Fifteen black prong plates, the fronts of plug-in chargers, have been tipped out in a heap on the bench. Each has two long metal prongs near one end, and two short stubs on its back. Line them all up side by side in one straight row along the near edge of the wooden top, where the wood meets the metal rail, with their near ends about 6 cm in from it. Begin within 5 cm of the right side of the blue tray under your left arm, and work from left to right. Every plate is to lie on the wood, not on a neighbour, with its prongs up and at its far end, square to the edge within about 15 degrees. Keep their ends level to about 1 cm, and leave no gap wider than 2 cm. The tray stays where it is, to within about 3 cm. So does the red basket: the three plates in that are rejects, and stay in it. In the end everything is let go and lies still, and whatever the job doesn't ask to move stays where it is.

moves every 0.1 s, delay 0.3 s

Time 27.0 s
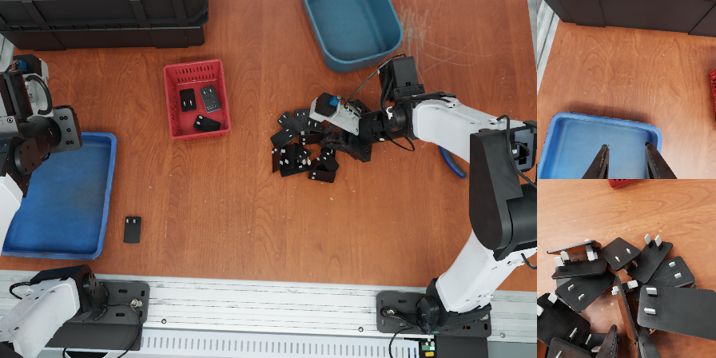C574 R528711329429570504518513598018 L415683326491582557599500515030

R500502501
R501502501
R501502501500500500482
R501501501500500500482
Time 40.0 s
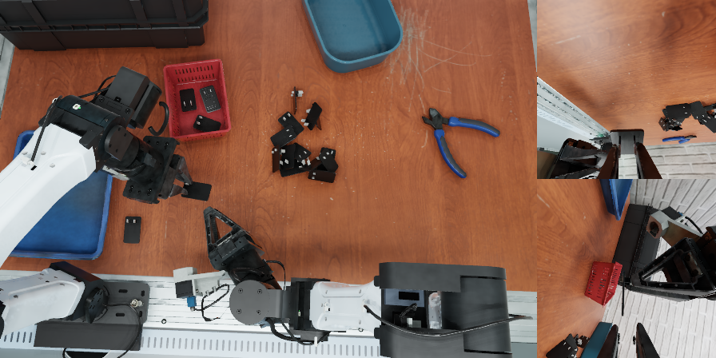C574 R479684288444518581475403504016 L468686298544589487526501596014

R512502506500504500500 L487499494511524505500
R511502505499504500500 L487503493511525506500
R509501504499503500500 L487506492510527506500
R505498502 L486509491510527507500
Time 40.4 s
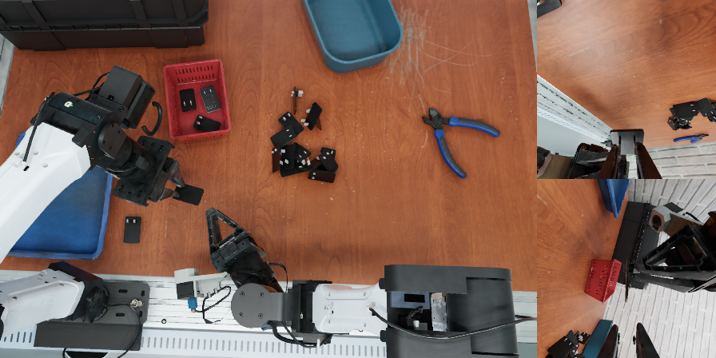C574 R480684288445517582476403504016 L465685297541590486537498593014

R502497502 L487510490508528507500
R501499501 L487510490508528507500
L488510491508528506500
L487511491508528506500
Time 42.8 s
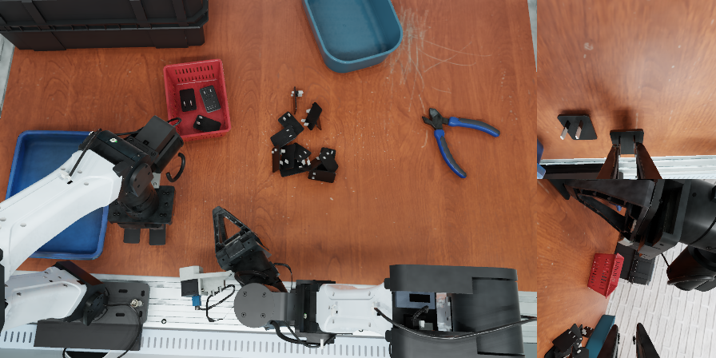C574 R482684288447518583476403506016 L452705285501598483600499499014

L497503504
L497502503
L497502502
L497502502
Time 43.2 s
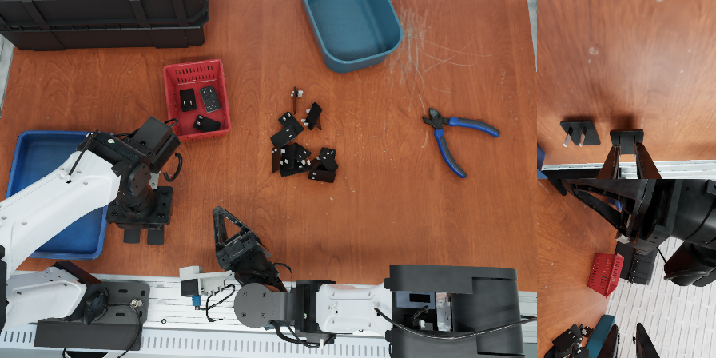C574 R482684288447518583476403506016 L451707286501599483600499498014

L497502502
L498501502
hold
hold
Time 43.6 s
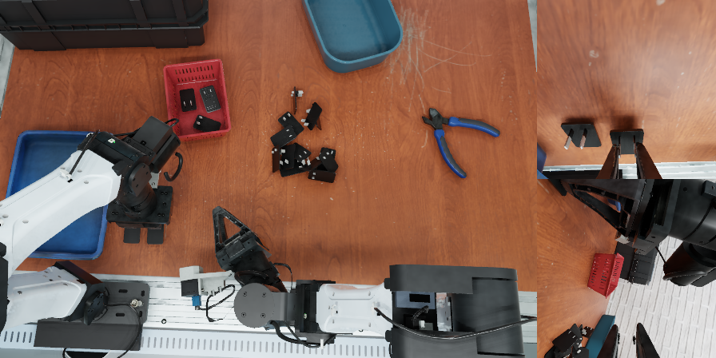C574 R482684288447518583476403506016 L451707286500599483600499498014

hold
hold
L500500500500499499514
L500500500500499499512
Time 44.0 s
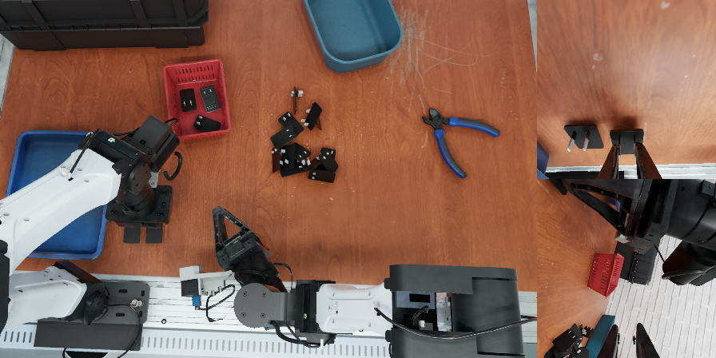C574 R482684288447518583476403506016 L450707286499599484600500497014

L500500500500500500508
hold
hold
hold
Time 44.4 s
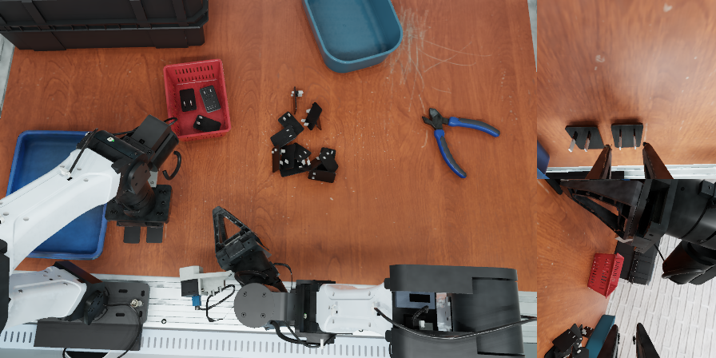C574 R482684288447518583476403506016 L450707287500599484600500498026

L501495499
L501489499
L500477501
L501464504
L512460514503500498500
L520464519504500498500
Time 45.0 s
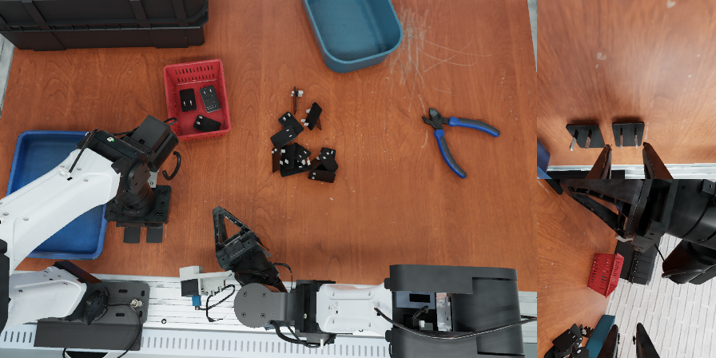C574 R482684288447518583476403506016 L450707286499598483600501498026

L520474516
L524486518502498499509
L527494521502497499509
L532497527504497498505
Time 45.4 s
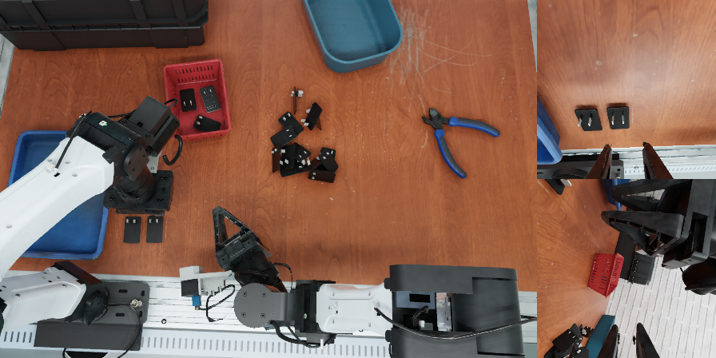C574 R482684288447518583476403506016 L454697291501599487600498497026

L537498533506497497500
L539497537508496496500
L535497534508496496500
L535497534508496496500
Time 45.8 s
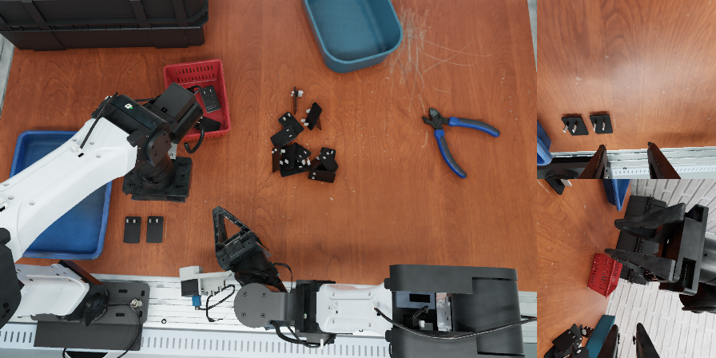C574 R482684288447518583476403506016 L461696297501599488600499496034

L535497535508497496500
L531497531507497497500
L532497532507497496500
L533497532507497497500
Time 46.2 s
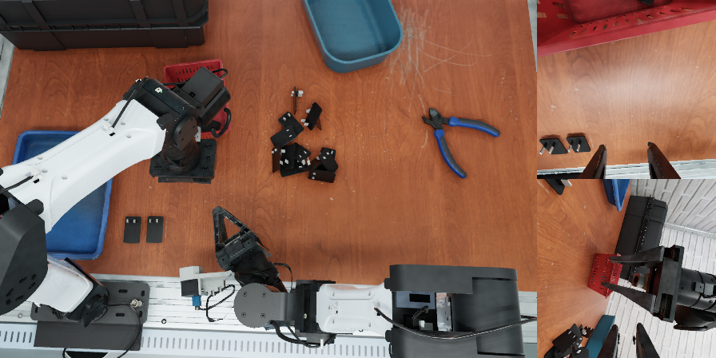C574 R482684288447518583476403506016 L471696306504600493600496498034

L527497526506497497500
L528498527507498497500
L529497528507497497500
L533497532507497497500
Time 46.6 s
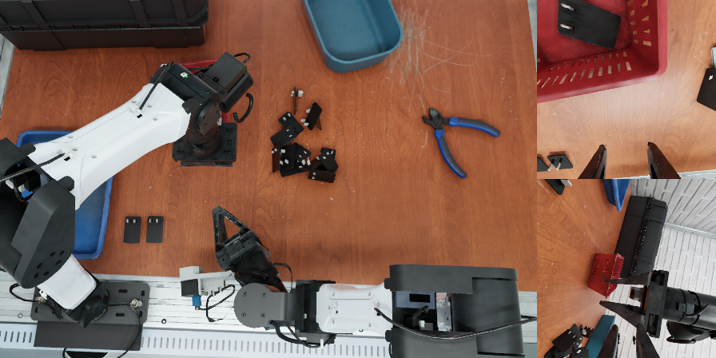C574 R482684288447518583476403506016 L480697314506600497600494499034

L535498533507498497500
L533498531507498497500
L531498529507498497500
L529497527507497497500
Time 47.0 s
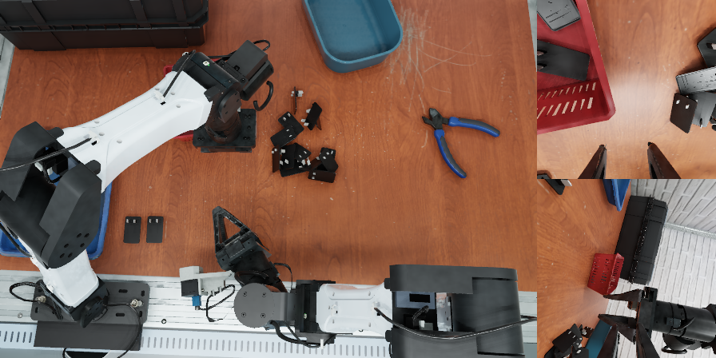C574 R482684288447518583476403506016 L488697321508600501600492499034

L528497526506497497500
L528497525506497498500
L526498524506498498500
L524499521505498498500
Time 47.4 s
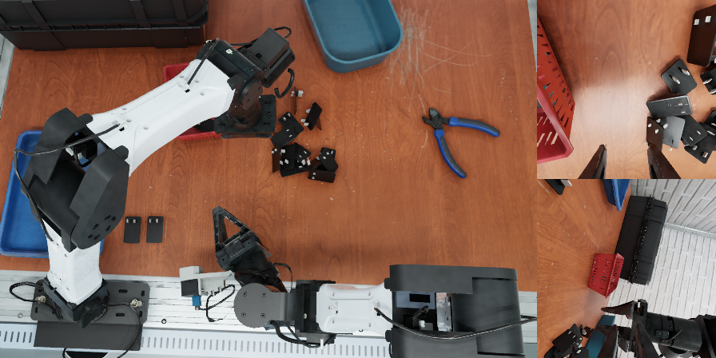C574 R482684288447518583476403506016 L496698329510599506599490499034

L522499520504498498500
L521498520504498498500
L520498518504498499500
L515498512503498499500
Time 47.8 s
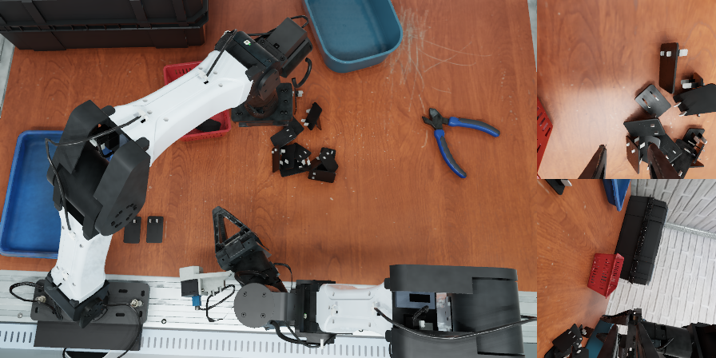C574 R482684288447518583476403506016 L504698335512599510599488500034

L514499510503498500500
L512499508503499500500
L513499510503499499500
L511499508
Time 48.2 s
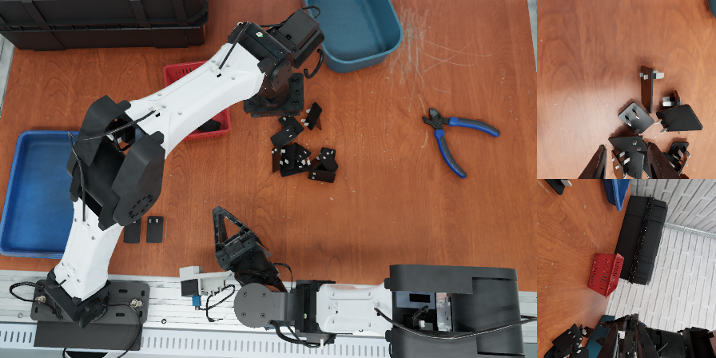C574 R482684288447518583476403506016 L508698340514598513599486500034

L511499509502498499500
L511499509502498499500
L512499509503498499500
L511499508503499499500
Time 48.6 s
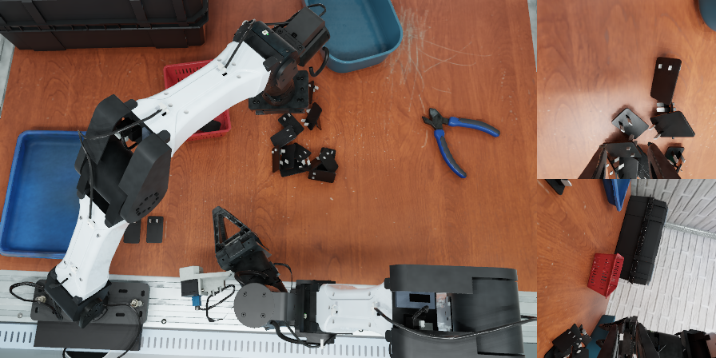C574 R482684288447518583476403506016 L510699342514598514599486500034

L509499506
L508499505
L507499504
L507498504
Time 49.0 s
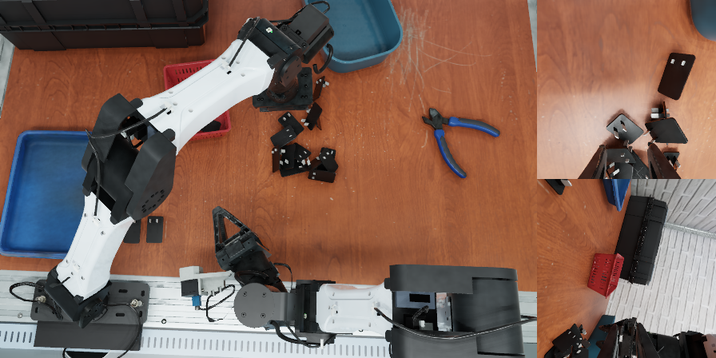C574 R482684288447518583476403506016 L512699343514598515599485500034

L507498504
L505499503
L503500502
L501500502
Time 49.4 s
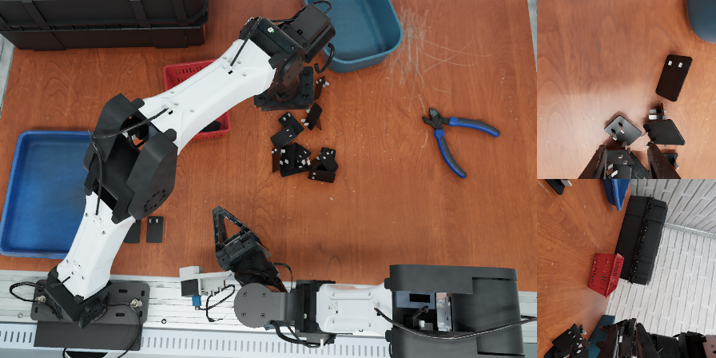C574 R482684288447518583476403506016 L513699344515598515599485500034

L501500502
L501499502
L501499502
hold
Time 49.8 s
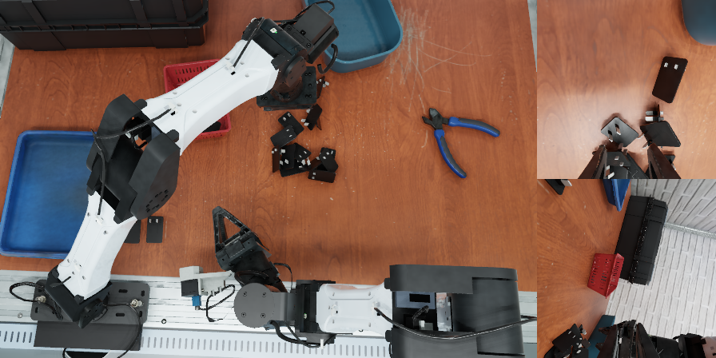C574 R482684288447518583476403506016 L514699344515598516599485501034

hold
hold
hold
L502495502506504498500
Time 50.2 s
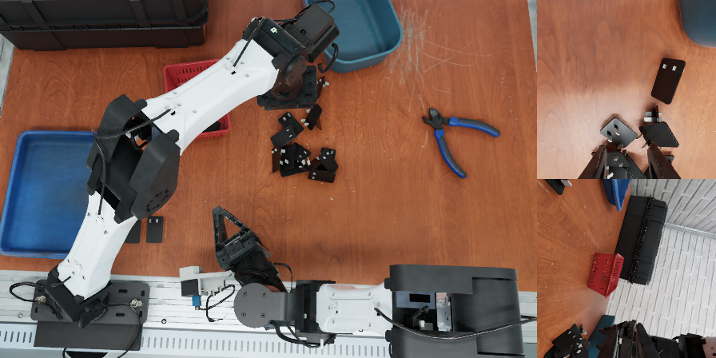C574 R482684288447518583476403506016 L514698344515597517599485501034

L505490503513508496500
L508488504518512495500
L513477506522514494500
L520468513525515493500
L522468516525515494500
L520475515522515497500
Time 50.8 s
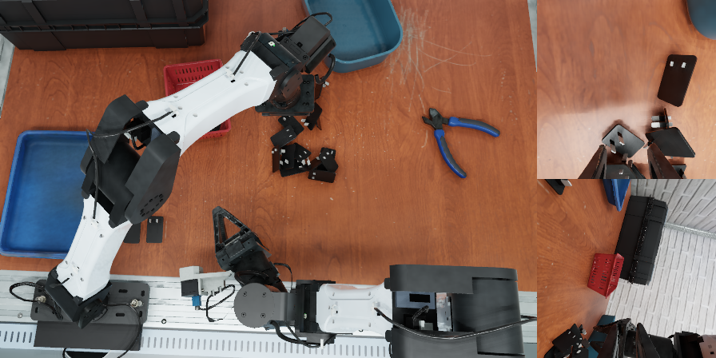C574 R482684288447518583476403506016 L514703344516596522599485494034

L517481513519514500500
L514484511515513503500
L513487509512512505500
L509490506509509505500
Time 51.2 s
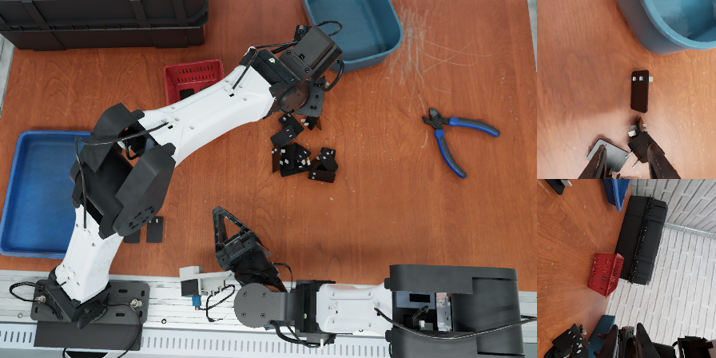C574 R482684288447518583476403506016 L520699347524590537596484478034

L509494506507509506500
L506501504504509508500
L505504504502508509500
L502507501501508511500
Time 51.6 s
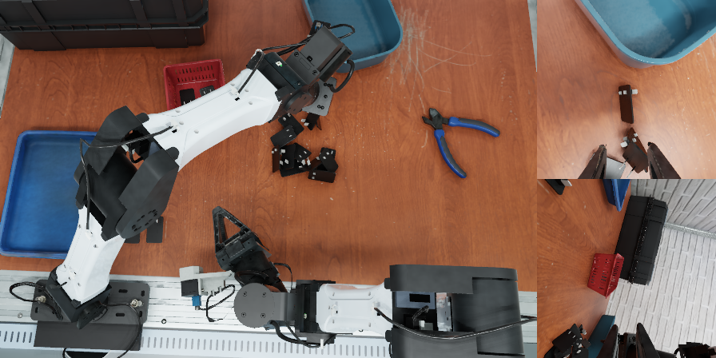C574 R482684288447518583476403506016 L523696349525586544594489467034

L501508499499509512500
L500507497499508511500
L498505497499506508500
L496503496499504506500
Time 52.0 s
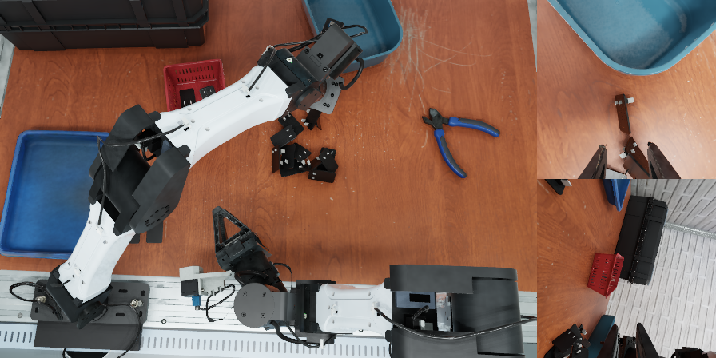C574 R482684288447518583476403506016 L526697351522587545592497460034

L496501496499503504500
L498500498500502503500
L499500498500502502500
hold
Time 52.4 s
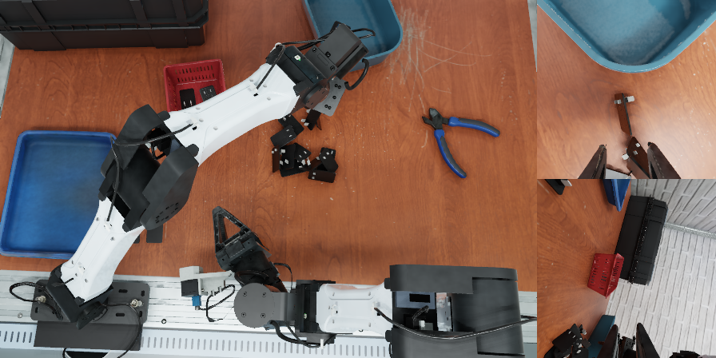C574 R482684288447518583476403506016 L526698351519588543590502457034

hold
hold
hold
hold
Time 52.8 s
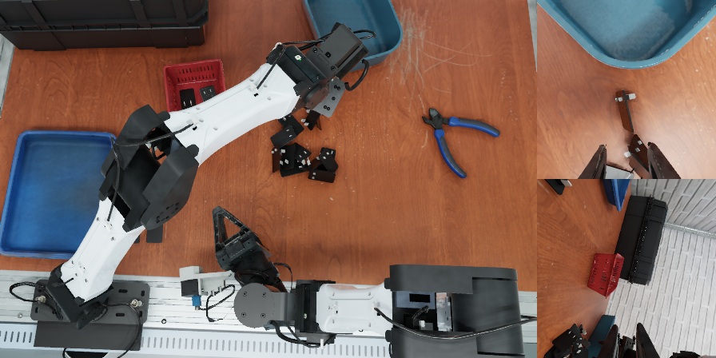C574 R482684288447518583476403506016 L525699350517589542589504455034

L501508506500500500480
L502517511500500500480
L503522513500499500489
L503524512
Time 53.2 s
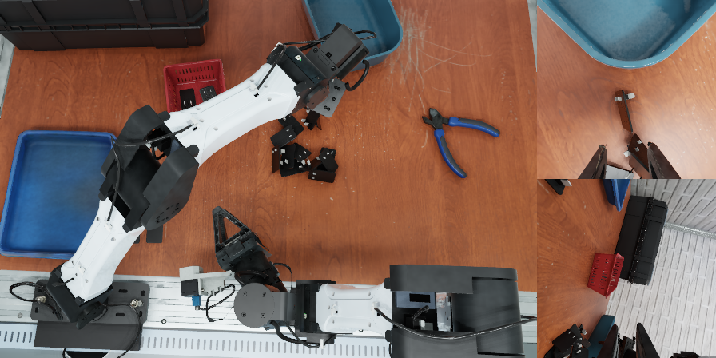C574 R482684288447518583476403506016 L526699350518589542589504455029

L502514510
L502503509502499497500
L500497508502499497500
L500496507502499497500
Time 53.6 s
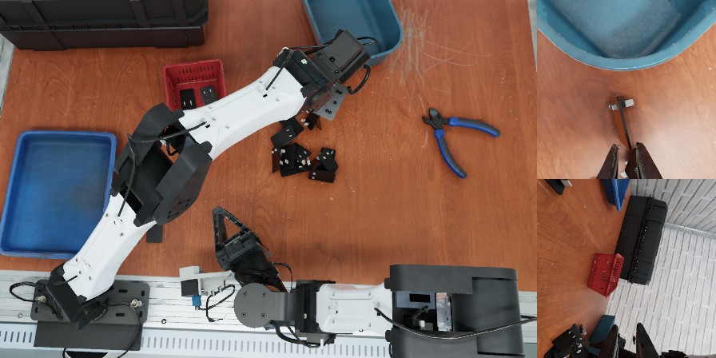C574 R482684288447518583476403506016 L527706351516590541589505454014

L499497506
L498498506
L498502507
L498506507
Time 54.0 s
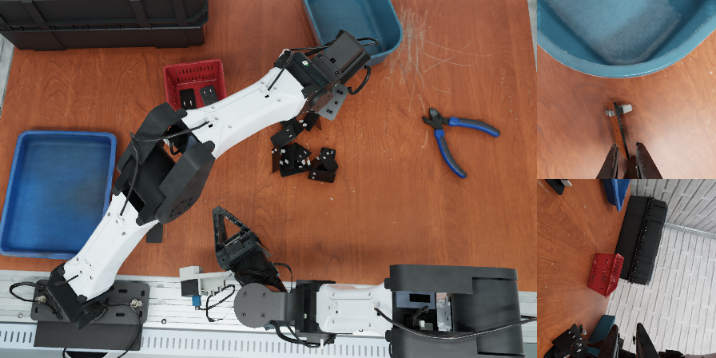C574 R482684288447518583476403506016 L528706352517589542589505454014

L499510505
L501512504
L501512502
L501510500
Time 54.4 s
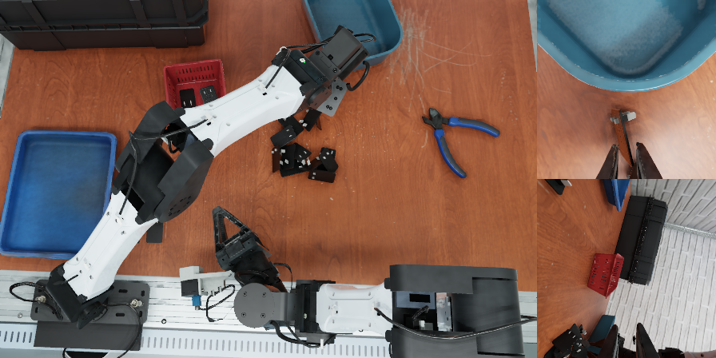C574 R482684288447518583476403506016 L528706354518588544589504455014

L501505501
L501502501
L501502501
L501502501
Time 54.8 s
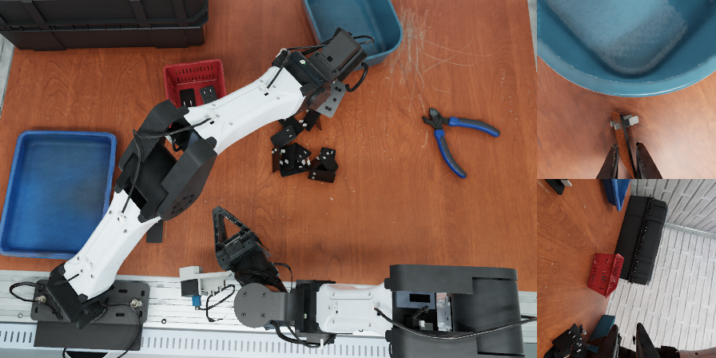C574 R482684288447518583476403506016 L528708355517589543589504455014

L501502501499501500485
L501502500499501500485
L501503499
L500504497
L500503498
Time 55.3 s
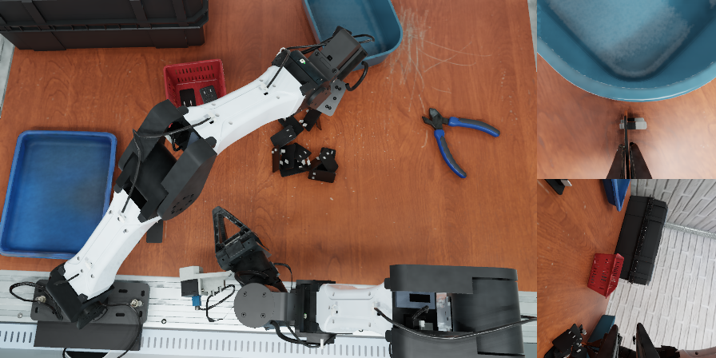C574 R482684288447518583476403506016 L528708355518588544589505455002

L500503498
L500498498
L500493498
L499480498
L499469498
L498460499
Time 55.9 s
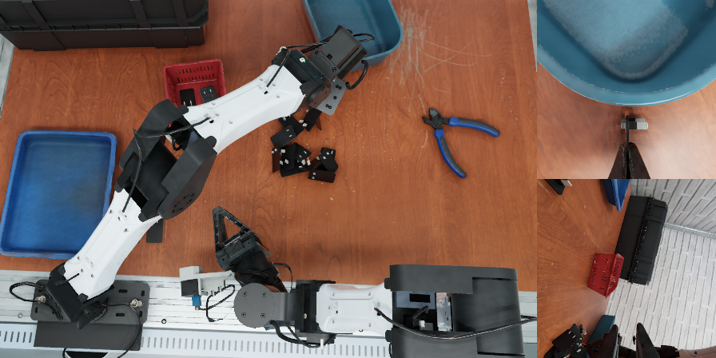C574 R482684288447518583476403506016 L528708356518588543589504454001

L498456498
L496467496
L495479495
L494489495
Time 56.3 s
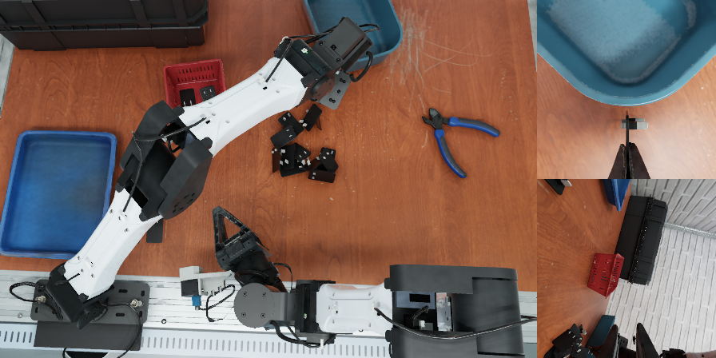C574 R482684288447518583476403506016 L529701356519589542589503454001

L495490496
L497488497
L498488498
L499488499
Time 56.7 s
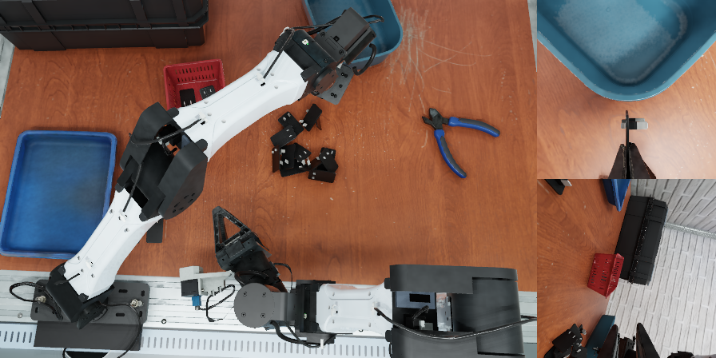C574 R482684288447518583476403506016 L528697355518589541589504454001

L499488500
L500488500
L500488501
L501490501
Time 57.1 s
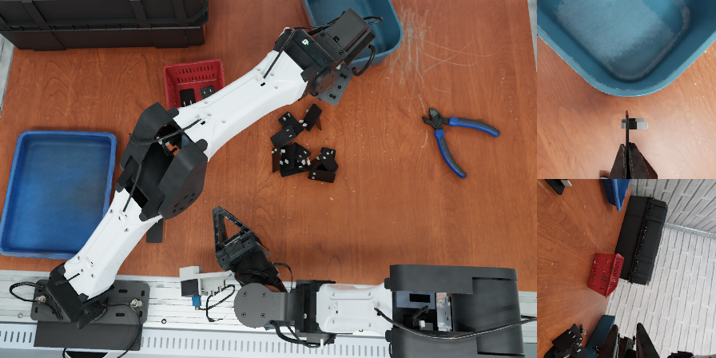C574 R482684288447518583476403506016 L528698355517590541589504454001

L500495500
hold
L500502500
L500502500
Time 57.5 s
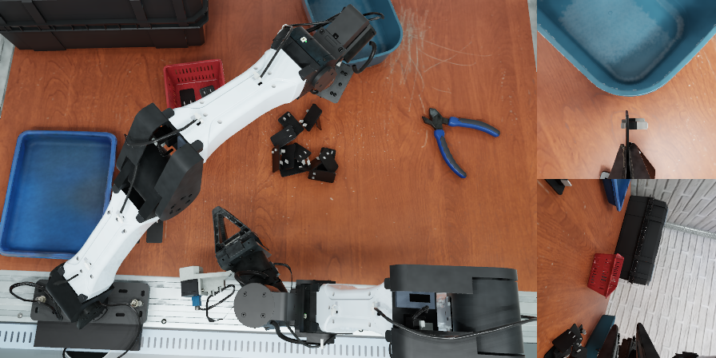C574 R482684288447518583476403506016 L528694355518589542589504454001

L500503500
L500502500
L499502500
L499502500
L500502500
L500502500
L500502500
R500500500500500500522 L494490493500499495499
R500500500500500500522 L489478486500498490499
R500500500500500500511 L485467479500498485499
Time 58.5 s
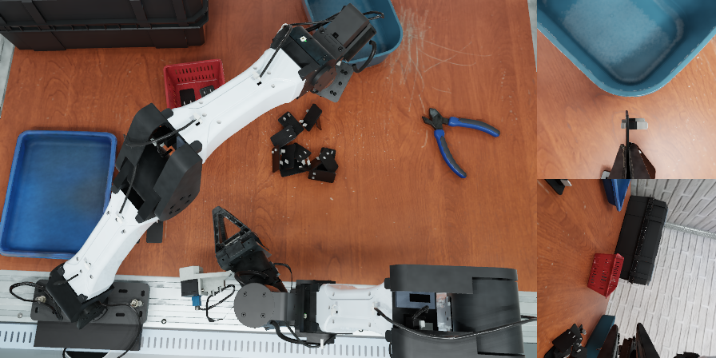C574 R482684288447518583476403506016 L528694355518589542589504454001

L490452482502498479499
L497456491504498479499
L494467488502498479499
L490480482500498480499
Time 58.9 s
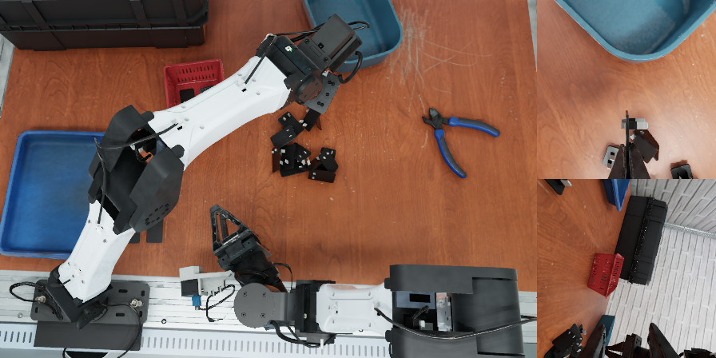C574 R482684288447518583476403506038 L521691348520590540589500455001

L492491484499499485499
L492489484500499483499
L492487483501499480499
L493490485500500483499
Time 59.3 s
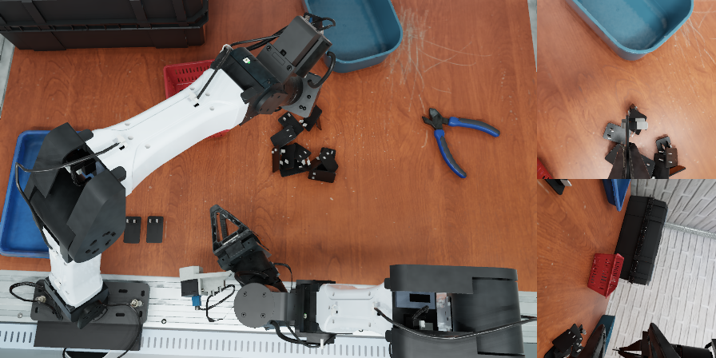C574 R482684288447518583476403506038 L515682341532585542589487457001

L492488484500500482499
L493487483501500480499
L491493481500500483499
L489491479499500482499
